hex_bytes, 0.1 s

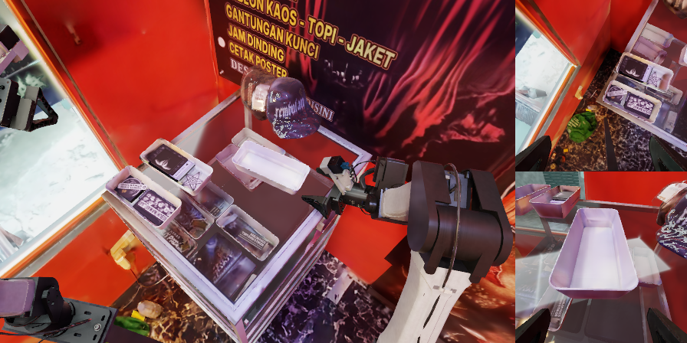R 144 677 413, -82 33 47, 48 -3 87, 91. L -392 382 373, 10 88 47, 98 -1 -20, 92. Camera 928, 0 83 56, 100 0 0

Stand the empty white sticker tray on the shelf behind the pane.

81580383D7FB8097FD00080080080080080080000A
